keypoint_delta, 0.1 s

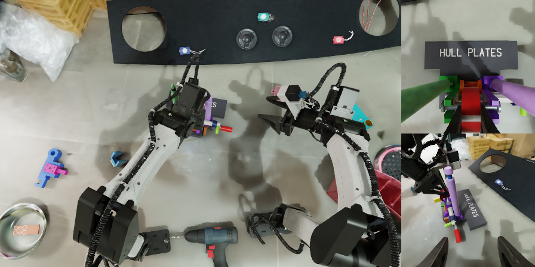R 191 604 275, -82 35 45, 49 1 87, 59. L -33 694 295, 8 86 50, 98 1 -18, 20. Camera 829, 0 95 31, 100 0 0

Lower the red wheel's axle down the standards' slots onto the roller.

R500500500497500496502500504 L500502499479501502518501495
